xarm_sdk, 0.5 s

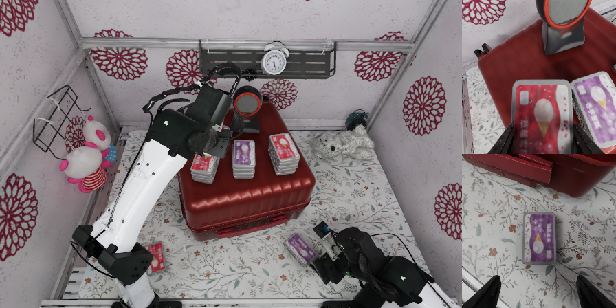R 137 -195 106, 47 34 -81, 59 -80 0, 80. L 351 113 371, 67 -11 -73, -32 -94 -15, 59. Camera -121 77 879, 64 -2 -77, -1 -100 1
right.set_servo_cartesian([137.0, -194.8, 106.3, 179.8, -35.6, 36.6])
right.set_gripper_position(735)
left.set_servo_cartesian([351.5, 113.3, 370.8, -168.6, -41.7, -26.5])
left.set_gripper_position(547)

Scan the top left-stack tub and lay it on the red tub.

right.set_servo_cartesian([137.0, -194.8, 106.6, 179.8, -35.7, 36.6])
right.set_gripper_position(740)
left.set_servo_cartesian([378.5, 49.6, 428.0, -114.7, -48.1, -90.6])
left.set_gripper_position(449)
